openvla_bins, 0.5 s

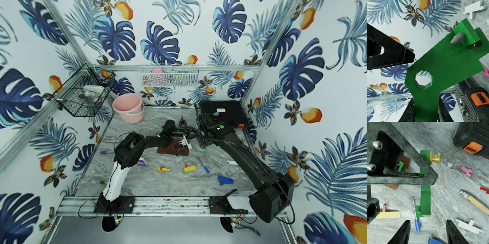R 124 108 695, 0 27 96, 93 -36 10, 48. L 97 71 752, 100 4 -8, 6 47 88, 27. Camera 808, 0 -63 -78

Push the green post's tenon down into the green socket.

127 131 138 128 128 127 131 128 128 128 128 128 128 0
